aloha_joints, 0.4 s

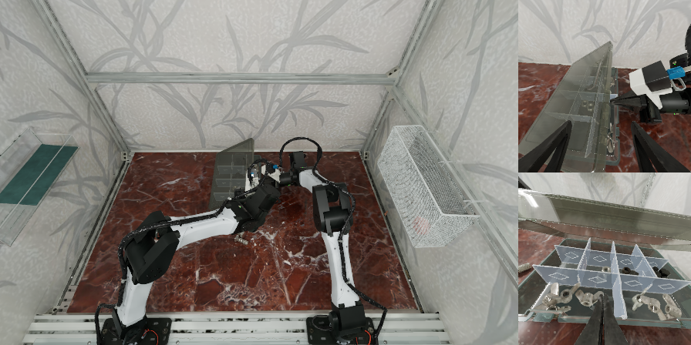R joints 9 146 111 -22 -72 -63, 509 -58 62, 2 97 -26, 99 2 14, 0. L joints -53 119 87 -8 -51 -32, 424 -35 146, 91 8 -41, 8 -100 0, 75. Camera -118 -62 888, 64 0 -77, 0 -100 0
[-0.920, 2.076, 1.521, -0.135, -0.886, -0.558, 0.81, 0.162, 2.548, 1.934, -0.378, -1.254, -1.107, 0.00]

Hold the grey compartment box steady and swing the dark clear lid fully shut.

[-0.936, 2.092, 1.537, -0.165, -0.904, -0.567, 0.82, 0.170, 2.576, 1.916, -0.403, -1.200, -1.107, 0.00]
